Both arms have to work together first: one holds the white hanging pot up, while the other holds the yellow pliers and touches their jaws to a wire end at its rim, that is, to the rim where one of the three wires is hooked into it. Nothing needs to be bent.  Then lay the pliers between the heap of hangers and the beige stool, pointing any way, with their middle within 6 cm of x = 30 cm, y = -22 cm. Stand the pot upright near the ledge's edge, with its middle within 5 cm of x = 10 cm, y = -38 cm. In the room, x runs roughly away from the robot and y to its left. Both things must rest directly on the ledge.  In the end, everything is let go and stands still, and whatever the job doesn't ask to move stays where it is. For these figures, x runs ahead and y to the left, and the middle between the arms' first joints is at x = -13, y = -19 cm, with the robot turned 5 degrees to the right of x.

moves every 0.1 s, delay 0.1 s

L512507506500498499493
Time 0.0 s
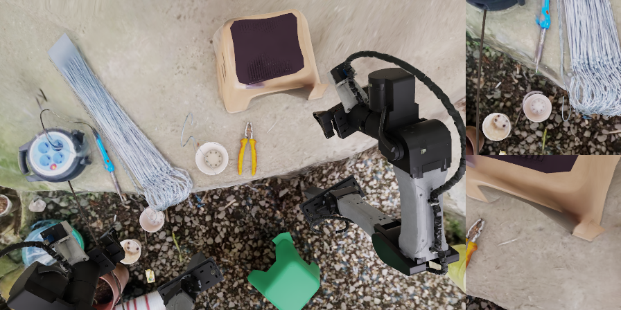C588 R561667286474587541586501551093 L423669208476588541587502549093

L524514513500497497493
L530517516501496497500
L530515517502492498493
L527513517504489499493
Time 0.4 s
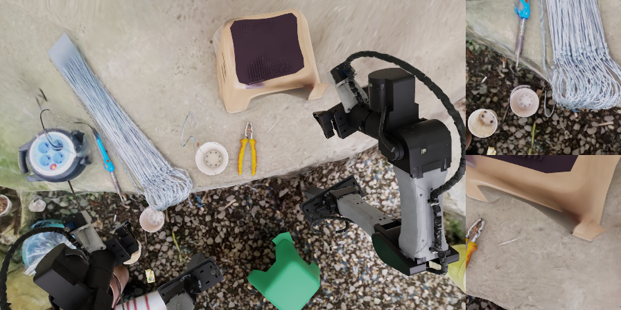C588 R561667286474587541586501551093 L433675213481590538588499547084

L526513517504489499500
L524513517504488498492
L524513518504488498492
L524513518504488498500
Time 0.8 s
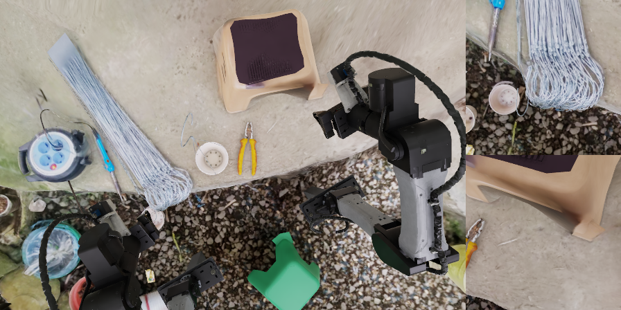C588 R561667286474587541586501551093 L444681218482591538586496551073

L525515519504488498493
L525516520503487498493
L524516520503488498500
L525518521502488497493
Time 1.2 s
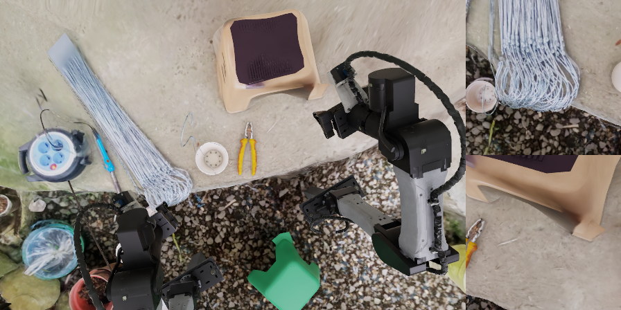C588 R561667286474587541586501551093 L455686224483591538583493555066

L525520521502488497493
L525519520502488498500
L526519520502489498492
L526519520503489498492
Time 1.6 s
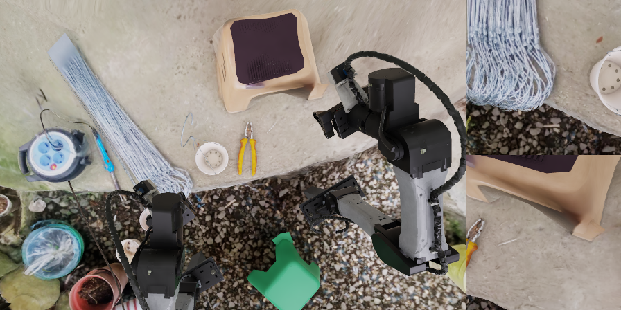C588 R561667286474587541586501551093 L465692229484592536580490560058

L524518520503489498500
L514513514502490499500
L511510513502491499493
L509509511502492500493
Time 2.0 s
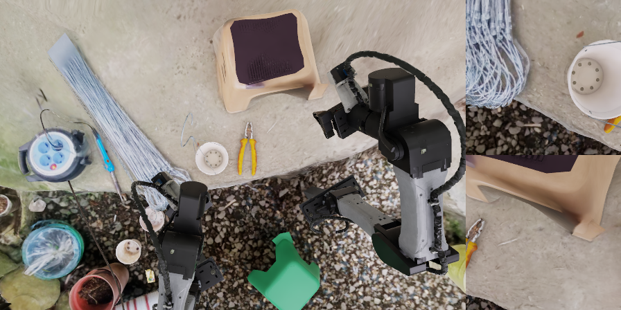C588 R561667286474587541586501551093 L474698234485592536576487564051

L509509510501494500500
L509508509501495500500
L506506508501495501500
L505505507501496501500
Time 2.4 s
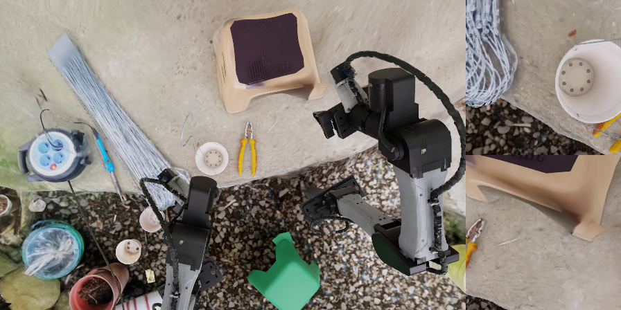C588 R561667286474587541586501551093 L478701237486592536572485567046

L504504506501496501500
L504504506501496501500
L504503506501497502500
L503503506501497502500
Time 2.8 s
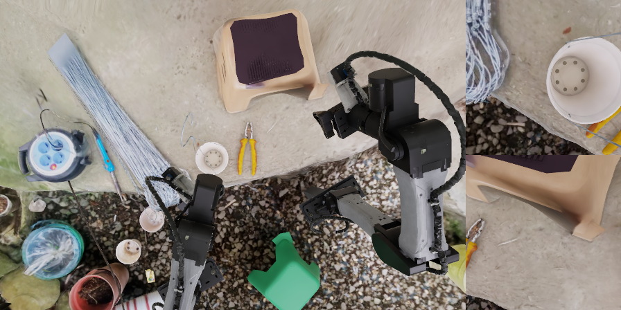C588 R561667286474587541586501551093 L480702238486592536571484568046

L500501505501497502500
L498499504501497502500
L497498503501498502500
L497498503501498502500
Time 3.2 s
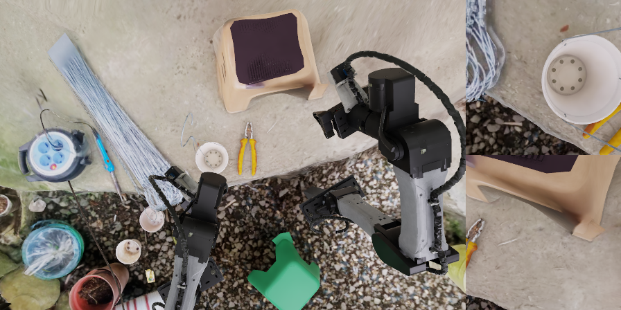C588 R561667286474587541586501551093 L481703238486592536570484569046

L497498503501498502500
L497498503501498502500
L497498503
L498498502
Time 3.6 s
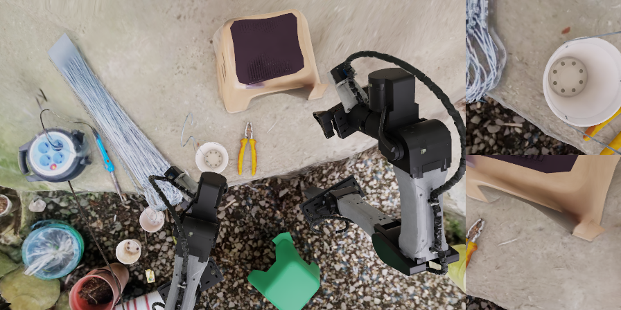C588 R561667286474587541586501551093 L481703239485592536570484570046

L499498502
L500498501
hold
hold
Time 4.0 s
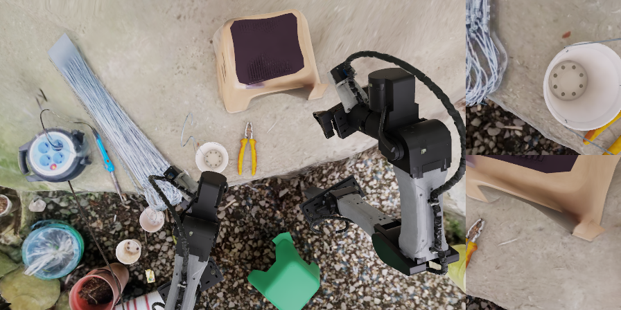C588 R561667286474587541586501551093 L480703239484592536569484570046

hold
hold
L499515505
L498529510
L498540513
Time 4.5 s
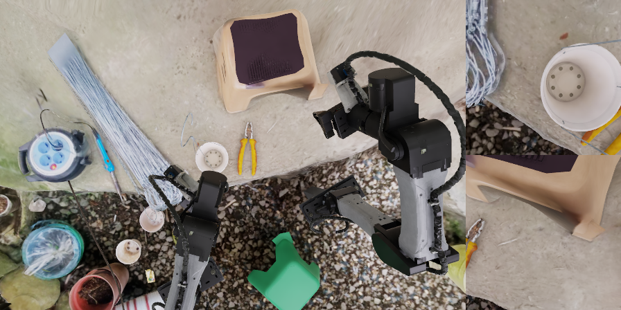C588 R561667286474587541586501551093 L481704241484591538569483570046

L497547513
L495546517
L495539517
L495536516
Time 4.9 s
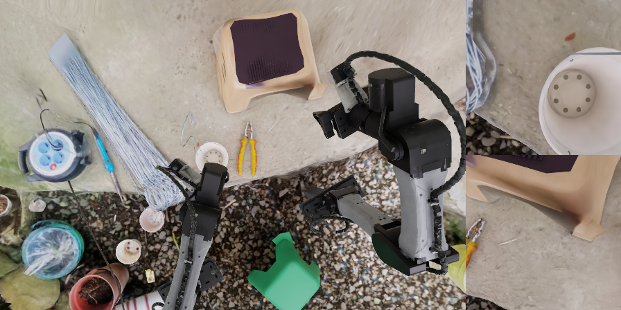C588 R561667286474587541586501551093 L480719245483592535569486571046

L495532514
L495530512
L496522508
L497520505
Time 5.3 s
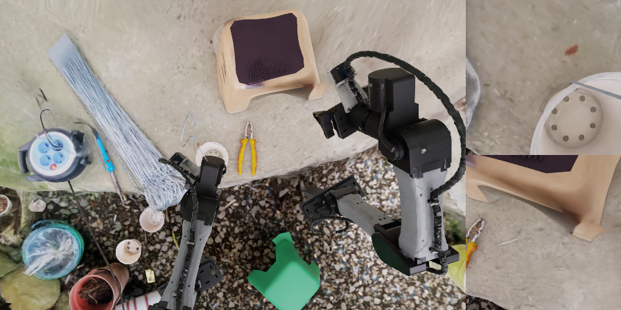C588 R561667286474587541586501551093 L479727249482591536569485571046

L497518504
L497520502
L497520500498502499500
L497518498497502499500
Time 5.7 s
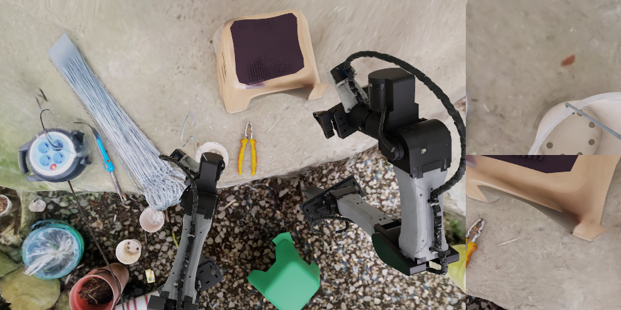C588 R561667286474587541586501551093 L478730252482591538569484571046

L497517498498502499500
L497517498498502499500
L497518498497502499500
L498515497497502499500
